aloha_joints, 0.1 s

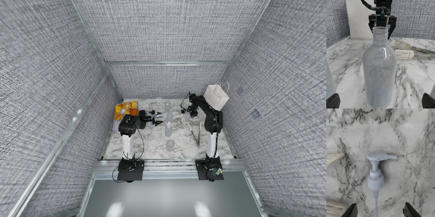R joints 9 127 112 -72 -1 -88, 441 -234 89, 4 1 -100, 99 13 5, 55. L joints -10 123 51 63 70 9, 391 72 118, 17 -98 -6, -99 -17 1, 93. Camera -120 56 905, 62 -1 -79, -1 -100 0
[-0.180, 2.147, 0.884, 1.098, 1.215, 0.149, 1.00, 0.155, 2.225, 1.960, -1.250, -0.010, -1.543, 0.59]

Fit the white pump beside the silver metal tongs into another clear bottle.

[-0.178, 2.149, 0.886, 1.080, 1.212, 0.155, 1.00, 0.149, 2.250, 1.960, -1.277, -0.003, -1.551, 0.60]
